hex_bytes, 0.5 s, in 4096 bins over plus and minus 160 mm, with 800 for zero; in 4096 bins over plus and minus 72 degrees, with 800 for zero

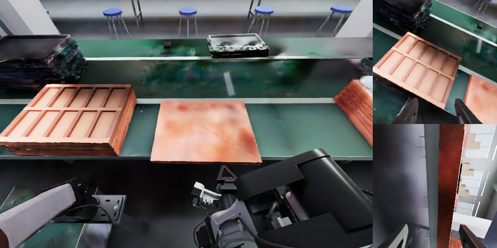R 123 543 192, 1 31 95, 0 -95 31, 67. L -373 142 262, -21 61 76, 90 -18 40, 49. Camera 551, -1 79 62, 100 1 0

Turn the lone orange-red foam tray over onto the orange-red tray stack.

7FA8989B78037FA7FD432800800800800800800740
